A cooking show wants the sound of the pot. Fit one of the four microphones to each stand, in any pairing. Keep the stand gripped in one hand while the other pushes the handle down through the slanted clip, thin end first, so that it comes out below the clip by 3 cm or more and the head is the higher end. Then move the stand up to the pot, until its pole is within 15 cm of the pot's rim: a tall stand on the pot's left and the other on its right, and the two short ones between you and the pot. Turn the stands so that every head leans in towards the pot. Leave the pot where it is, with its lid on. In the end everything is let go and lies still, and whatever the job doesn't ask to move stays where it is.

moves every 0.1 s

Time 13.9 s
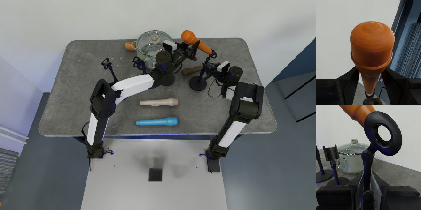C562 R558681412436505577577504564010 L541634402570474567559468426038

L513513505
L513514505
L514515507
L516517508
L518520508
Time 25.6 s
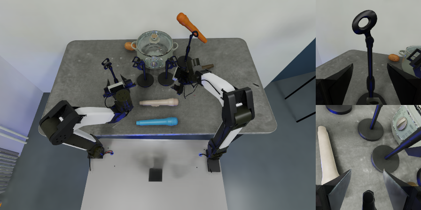C562 R515702389444576531532485594059 L439675382457504590590501543063

R489511473492490493500
R486512469491488491500
R487510474493490493500
R489510475493491493500
R490509477493491493500
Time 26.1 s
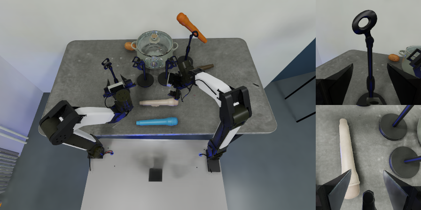C562 R510706379449585516516491598059 L439675382457504590590501543063

R489509475492491493500
R493507482494494495500
R495509486495495496500
R496510488495495497500
R496510488495495497500
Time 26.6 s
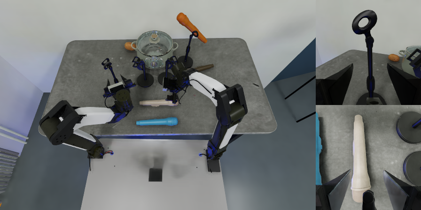C562 R506709373455589506506497600059 L439675382457504590590501543063

R497508489496496497500
R497507490496496497500
R497507490496496498500
R497507490496496498500
R497506491496497498500
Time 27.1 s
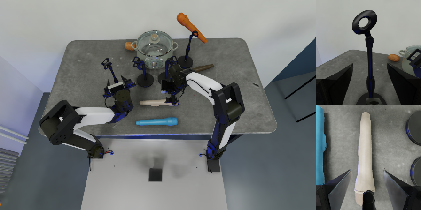C562 R505712370458591501501499600059 L439675382457504590590501543063

R499504493496498498500
R500503494497499499500
R500502495
R500502495
R500502495
R500502495
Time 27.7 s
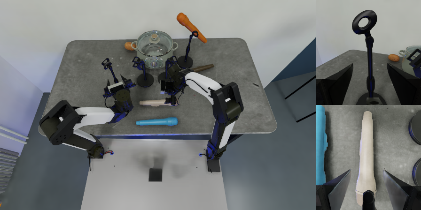C562 R505712369459591499500501600059 L439675382457504590590501543063

R500502496
R499502497
R499501498
R499500498
hold
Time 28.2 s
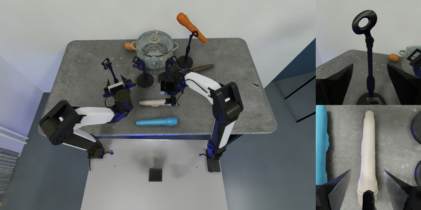C562 R505713369459591498499502600059 L439675382457504590590501543063

hold
hold
hold
R499510502 L496501512501497499486
R497521504 L492502524502495498486
R497526505 L489500527502495497486
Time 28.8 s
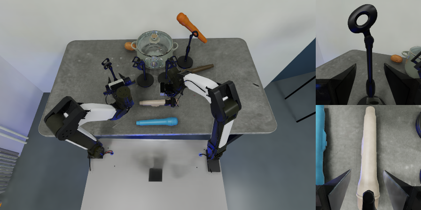C562 R504718368459591497499503600059 L437676387453504588588501547049

R498525504 L489498525501496498493
R498518504 L491499518501497499488
R499512504 L494501513500498500491
R499505503501501501460 L497499506501499499460
R500502502501501501460 L499498503501500499463
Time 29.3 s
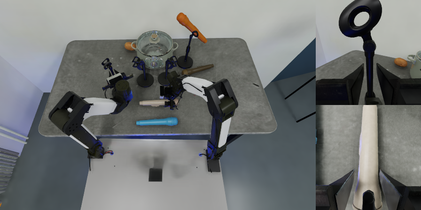C562 R504725369459591497499503600042 L434676393449504586586500551017

R500500502501501500460 L500499501500500500477
R500500502501501500463 L501499501500500500490
R500500502501501500463 L501499501500500500490
R500500502501501500463 L501499501500500500490
R500486502499501500490 L501489501500501500490
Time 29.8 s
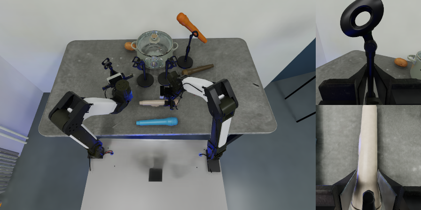C562 R504724369459591497500503600038 L434675393449504586586500551010

R499472501498502500490 L500479501
R496463497492505501490 L501475499501505499490
R493462493486508502490 L501475498503508498490
R489466487481510503490 L502484497503511498490
R488469484480511503490 L503491496502512498490
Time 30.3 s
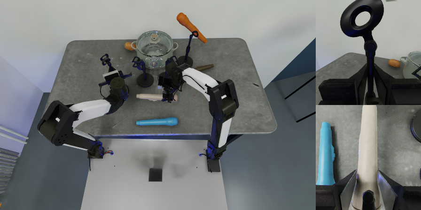C562 R500709368455589488510518598038 L435669393460505592592501540010

R487469483479511503490 L503494495501513499490
R486468484479511503490 L504493495502514498490
R486468484479511503490 L505493495503515498490
R486469484479511503490 L505493494503516498490
R486468485479511503490 L505492494503517498490
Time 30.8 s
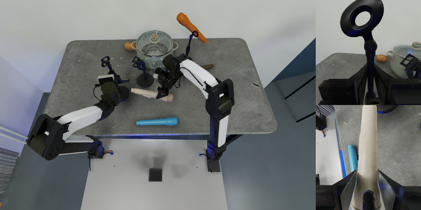C562 R493694363447580471525547585038 L437670390483508598599501517010

R486467485479511503490 L505491494504517498490
R486467485479511503490 L506490494504517498490
R486467485479512503490 L506489494504517498490
R486467486479512503490 L506488494504517498490
R486466487479511503490 L507489494504518498490
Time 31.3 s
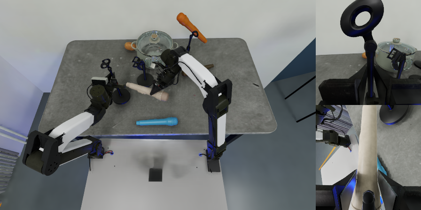C562 R487679357437566460536571561038 L438671387510509599599499490010

R485467487479511503490 L507488493504518498490
R486467487480511503490 L507487493505518498490
R486466488480511503490 L506487493505517498490
R486464489480511503490 L507486492505516498490
R487462489480510503490 L506486492506515499490
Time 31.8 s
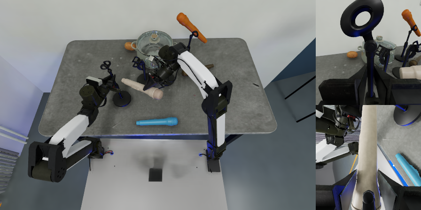C562 R480664353427550454541587529038 L440671384535510593594495465010

R487461489480510503490 L506486493506515499490
R487460490480510503490 L506486493506515499490
R487459491480510504490 L506485493506514499490
R487458492480510504490 L505485494507513500490
R488462493482509503490 L504485496507511500490
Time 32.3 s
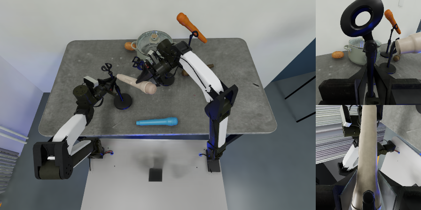C562 R473647349417532454539592495038 L443673381554510583584492446010

R491474495487506502490 L503484497508507500490
R493478497489505502490 L502489498507506500490
R494480498490505502490 L502493499507505500490
R494479497492505502490 L502497498506505500490
R495481497493504502490 L501496498506504501490
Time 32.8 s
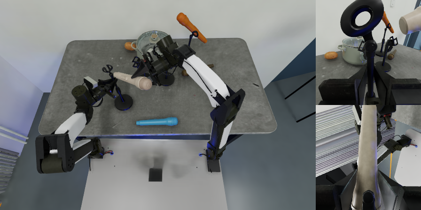C562 R470638347413523457536590475038 L443675380561509578579492439010

R497488499496502502490 L501490499507503501490
R496492501497502502490 L500492500507501501490
R495493501496502502490 L500495500506501501490
R494491501496502502490 L500497500505501500490
R495489501496503502490 L500499500504500500490
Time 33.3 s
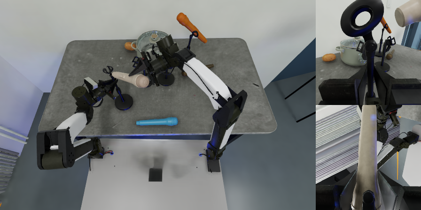C562 R468636348411518458534588466038 L444675380563506577577495437010

R495490501496503502490 L500500500504500500490
R495491501498502502490 L499502501
R497494501 L498501501
R499496501 L498501501
R500497501 L498501501
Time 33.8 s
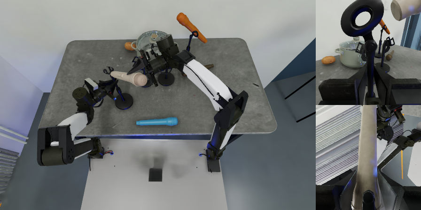C562 R467634348410516459533586462038 L444675380564504576577497436010

R500497501 L498501501
R500497501 L498501500
R500497501 L498501501
R500497501 L498501501
R500498501 L498501501
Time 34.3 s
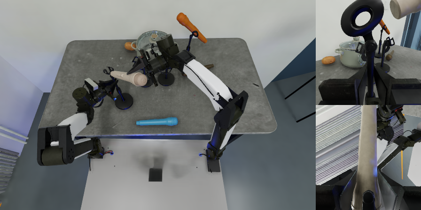C562 R467634348410516459532587462038 L444675380564504576577497436010

L498500501
L498501501
L498501501
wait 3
R498500504501500502490
R495501509501499503490
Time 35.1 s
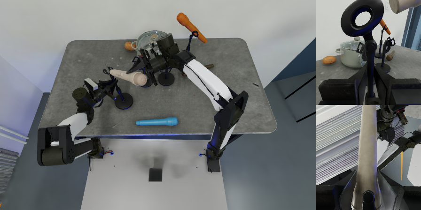C562 R466633349410515460530588464038 L444675380564503577577496436010

R491506510
R488511510
R487510510
R486510509
R485511509
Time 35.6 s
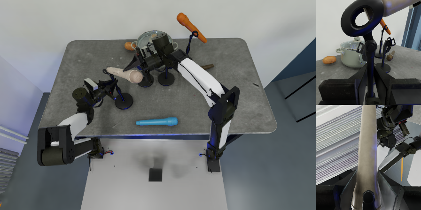C562 R461637354410514460529589465038 L444675380564503577577496437010

R484512511
R481514513
R479516515
R479517515
R480516514
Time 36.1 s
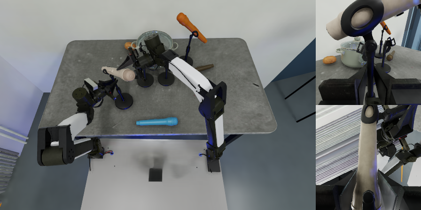C562 R453643361410514459529589465038 L444675380564503577577496437010

R486511509
R489510509500501499490
R490510509
R489512510500502498490
R491511510500502498490
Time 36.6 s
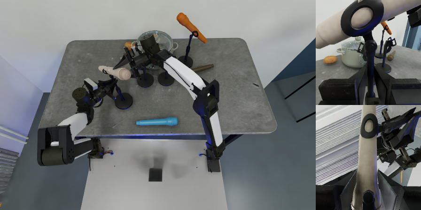C562 R448645364410514459529589465038 L443675380563503578578496437010

R492510509500503498490
R492512509500503498490 L503500498
R491513511500504498490 L503500498
R490514512500505497490 L503500498
R489515513501505497490 L504500498
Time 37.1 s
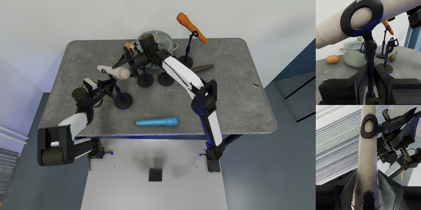C562 R447645365410512458529589465038 L442675381561503579579496439010

R490516512501505497490 L505500497
R491516511502506497490 L505501496500503501490
R491515511502506496490 L506501496500504501490
R492515511501506496490 L506501496500504501490
R492516511501506496490 L506500496500504501490
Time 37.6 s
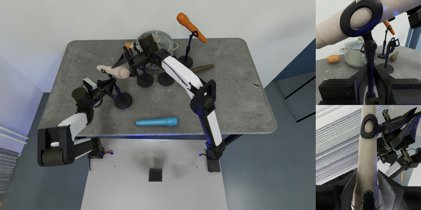C562 R447645365410512458529589465038 L442675381560504580580496440010

R492516511502506497490 L506500496500504501490
R492515511502506497490 L506501496501504501490
R492515511502506496490 L506500496501504500490
R492515511501506496490 L506500496501504500490
R492516511502506496490 L506501496500504500490
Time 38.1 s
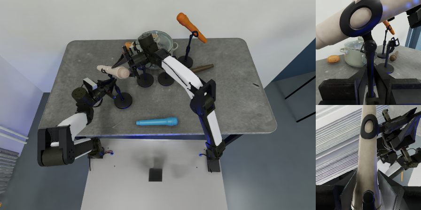C562 R447645365410512458529589465038 L442675381560504580580496440011

R492515511502506497490 L505501496500503500490
R497507504501503499490 L505501496500503500490
R502498498500500501490 L505500496500503500490
R502499499500500500528 L505500497500503500490
R501499501500500500528 L504500497500503500490
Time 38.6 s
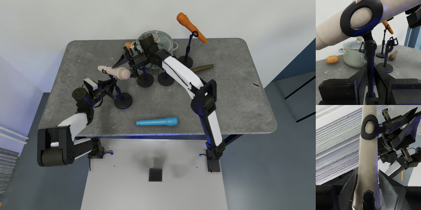C562 R447645365410512457529589465050 L443675380563504578578498437010

R500500501500500500523 L503500498
R500502501 L498499502
R512502507499501498500 L497499502498498498490
R524501512 L497499502
R533508510495505494500 L498499502
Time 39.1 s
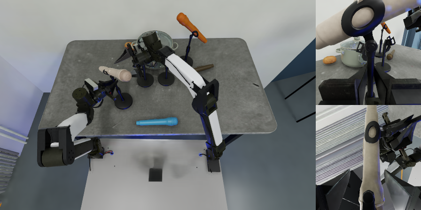C562 R453645368409513460529589464064 L444676379564504577577498436010

R535514503493508490500 L498499502
R521511499494506492500 L498499502
R516519494493507491500 L498484503
R517529490491510488500 L498469503500498500490
R512521494494508490500 L499473502
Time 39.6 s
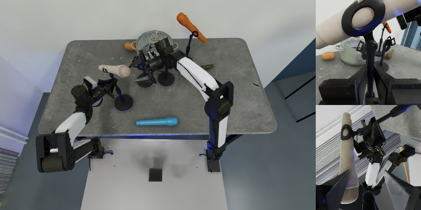C562 R464652366408523469536580451064 L444673380563509577577491437010

R511520494494509490500 L497470515507494502490
R515528489491512487500 L494468528508489502490
R512521493493509490500 L494470524509490502490
R509518494494508492500 L493474527510490502490
R511522491493509490500 L494478533510489502490
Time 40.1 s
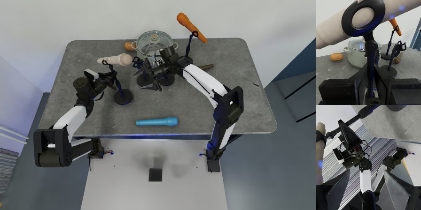C562 R470661362408534479539569440064 L443671390554512583584490447010

R511522491493509490500 L492475534511489502490
R512521492493510489500 L491470535512488502490
R513524491492511488500 L492470538512487502490
R512522491492509489500 L493472534511488502490
R513523490491510489500 L492471534511487501490
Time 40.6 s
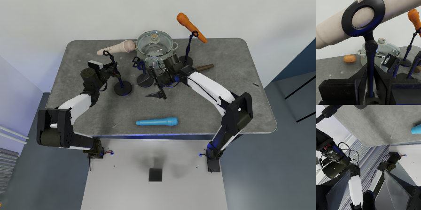C562 R476670358412547489540557428064 L441670406538513592593493463010

R514525489491511488500 L492470537511486501490
R512522491492510489500 L492470533512488501490
R513523491492510489500 L490470534512487501490
R515526489491511488500 L491469537511486501490
R514523490492510489500 L492469533511488501490
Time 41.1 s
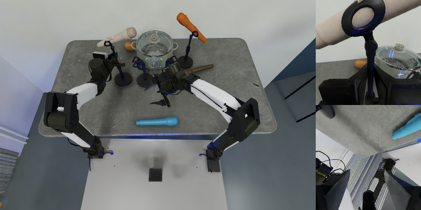C562 R482680353420559496536543417064 L439669422520512597598495480010

R514523490492510489500 L491469533511487501490
R516525489491511488500 L491471536510486501490
R515524489491510488500 L492471532510488501490
R515524489491510488500 L491471532510488501490
R516526488491511488500 L490471536509487501490
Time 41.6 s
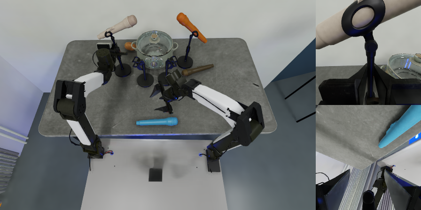C562 R488688349428570500530531410064 L437667436505511599600497495010

R516524489492510489500 L491472531509488501490
R518526487491511487500 L491473531509487501490
R520530485490513485500 L491474535509487501490
R516524488492510489500 L493475524509490501490
R516523489492510489500 L493488516508492500490
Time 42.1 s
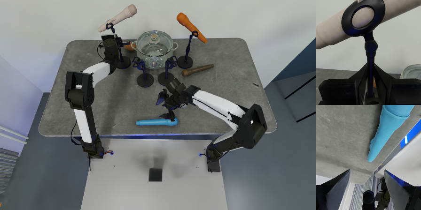C562 R495699344442581501519515403064 L434667452487510599599498513010

R517523489493510489500 L493496514508492500490
R518524487492510488500 L494500514509492500490
R512516492494507492500 L495488508510494501490
R509514493495506494500 L496482503511497500490
R509516494496506494500 L497483501510498500490
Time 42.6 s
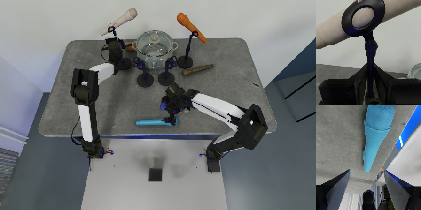C562 R499706340450587501510507401064 L434675455481510598598499519010

R509517494496505493500 L496488501509498500490
R507515495496505494500 L496490501508498501490
R507513495496504495500 L497491501507498501490
R507512495496504495500 L497493501506498501490
R507511495497504495500 L497496501505498501490
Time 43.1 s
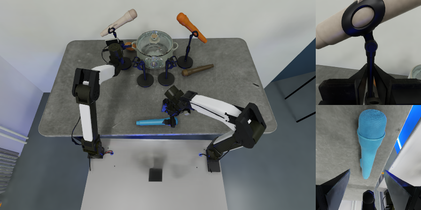C562 R501710339455589500505503400064 L434676455480506598598497520010

R507512495497504495500 L497498501505499501490
R507511496497503495500 L497499500504499501490
R506508496497502496500 L497499500503499501528
R505506496498502497500 L497499500502499501528
R505505496498501497500 L496499500502498501521
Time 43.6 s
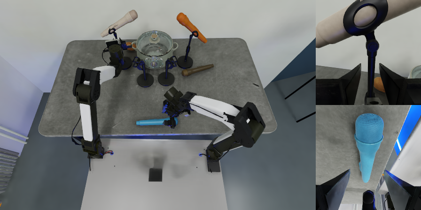C562 R502712339457590500503502400064 L434676455481504598598496520035

R505505497498501497500 L496498500502498502505
R505504497498501497500 L497497500502498502500
R505504497498501497500 L497498500
R504503498 L497498500
R502502498 L498499500
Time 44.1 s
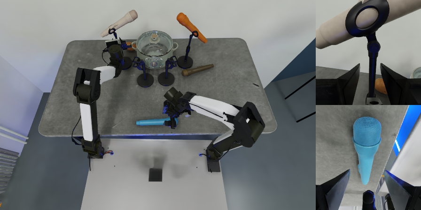C562 R503713338459591499503500400064 L433675455479502598598497521038

R501501499
hold
hold
hold
hold
L503500487500501500514
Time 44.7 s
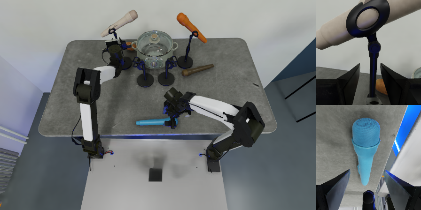C562 R503713338459591499502500400064 L433676455479502598598497521040

L505501473500501500514
L500504469503505501508
L494508471507509501500
L492509481506509501500
L496511483507510502500
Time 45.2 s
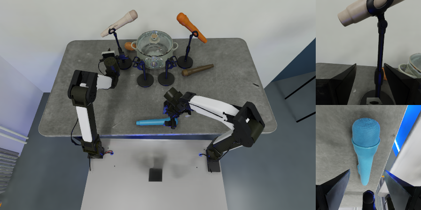C562 R503713338459591499502500400064 L430683442487499599599498513051

L500516482507513503500
L500521482506513503500
L509518480504510502500
L519514477502508502500
L526514475501507502500
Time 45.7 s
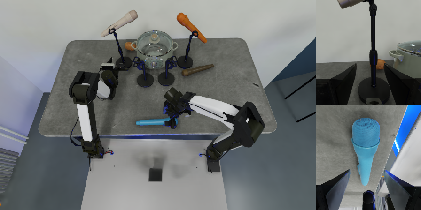C562 R503713338459591499502500400064 L433693432502495600600502498051

L517508484500505501500
L518507484499503500500
L523508480499503500500
L529510476498503501500
L518505484
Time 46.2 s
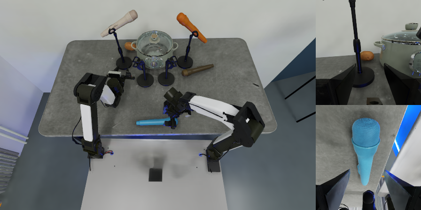C562 R503713338459591499502500400064 L444699423508498600600503492051

L518505485499501500500
L522506482498501500500
L530509478497502500500
L519505485
L520501487500503499500
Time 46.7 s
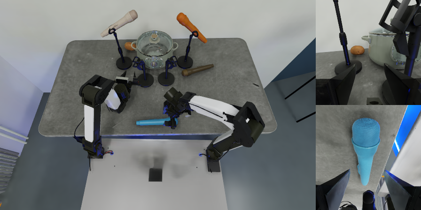C562 R503713338459591499502500400064 L454703415511502599599504489051

L524501486500505498500
L530502484499507498500
L523502488499506498500
L518502491499504498500
L516501493499504499500
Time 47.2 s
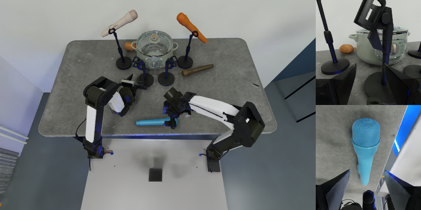C562 R503713338459591499502500400064 L465704409519503598598502481051

L514501494498503499500
L511501496498503499500
L509500496
L509499497499502499500
L509499497
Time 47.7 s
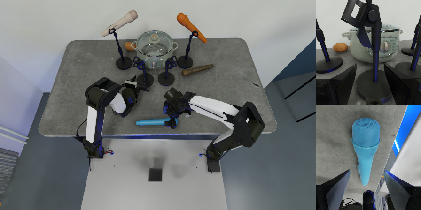C562 R503713338459591499502500400064 L469705407523505597597502477051

L508499497499502499500
L508498497
L506498498
L503498499
L501498500
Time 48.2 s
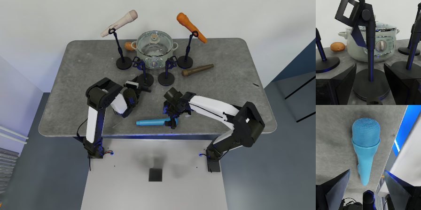C562 R503713338459591499502500400064 L471705406524506597597502476051

L501498500
L501498500
L501498500
L501498500
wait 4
R498512501500500500494 L505499512
